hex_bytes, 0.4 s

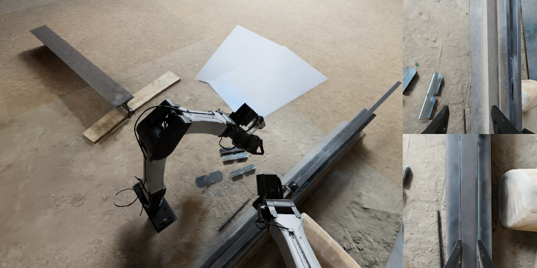R 250 747 190, 35 90 25, 63 -3 -78, 19. L 223 719 415, 67 74 -9, 52 -55 -65, 52. Camera 902, 0 82 57, 100 0 0

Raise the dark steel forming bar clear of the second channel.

8077FC808800800800EB8800800800800800800760
